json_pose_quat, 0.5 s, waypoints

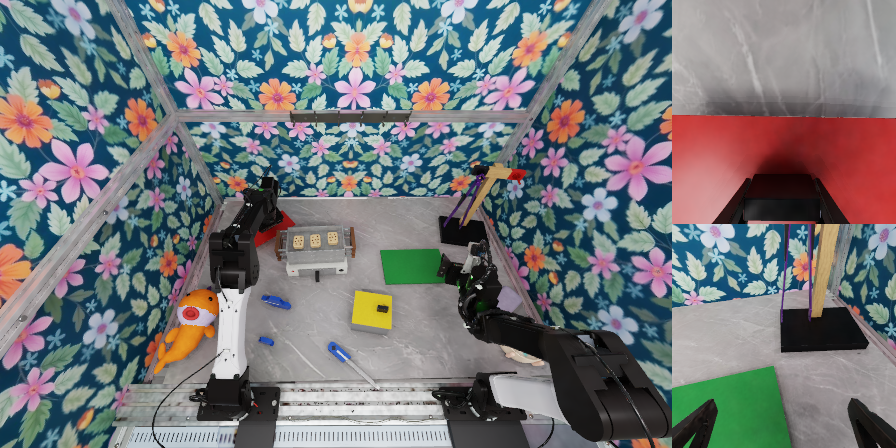R 362 -330 126, 93 -20 -31, -21 -98 -1, 93. L 563 330 51, 31 24 -92, 63 -78 1, 44. Camera -44 63 804, 63 0 -77, 0 -100 0
{"right": {"position": [0.362, -0.330, 0.126], "rotation": [0.057, 0.805, -0.090, 0.583], "gripper": 0.093}, "left": {"position": [0.563, 0.330, 0.051], "rotation": [0.063, -0.924, -0.328, -0.188], "gripper": 0.044}}

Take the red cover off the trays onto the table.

{"right": {"position": [0.362, -0.330, 0.127]}, "left": {"position": [0.569, 0.328, 0.030], "rotation": [0.073, -0.917, -0.339, -0.198], "gripper": 0.000}}
